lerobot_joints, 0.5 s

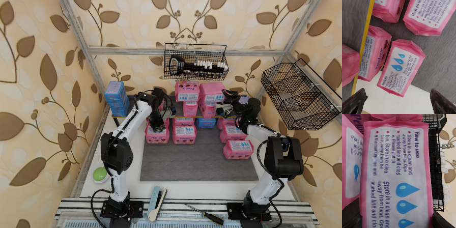R joints -1 104 67 40 -38 -89, 524 -213 279, 80 60 4, -3 -2 100, 70. L joints -21 111 111 -76 1 47, 386 151 186, 21 -9 -97, -91 -37 -16, 92. Camera -123 69 882, 64 1 -77, 1 -100 0
{"right_j1.pos": -1.1, "right_j2.pos": 103.7, "right_j3.pos": 66.6, "right_j4.pos": 40.1, "right_j5.pos": -37.6, "right_j6.pos": -88.9, "right_grip.pos": 76, "left_j1.pos": -21.2, "left_j2.pos": 110.8, "left_j3.pos": 110.9, "left_j4.pos": -76.4, "left_j5.pos": 0.7, "left_j6.pos": 46.8, "left_grip.pos": 99}

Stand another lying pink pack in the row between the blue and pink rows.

{"right_j1.pos": -1.2, "right_j2.pos": 102.3, "right_j3.pos": 67.2, "right_j4.pos": 36.6, "right_j5.pos": -36.8, "right_j6.pos": -89.0, "right_grip.pos": 31, "left_j1.pos": -19.0, "left_j2.pos": 102.0, "left_j3.pos": 105.7, "left_j4.pos": -66.5, "left_j5.pos": 1.3, "left_j6.pos": 26.0, "left_grip.pos": 100}
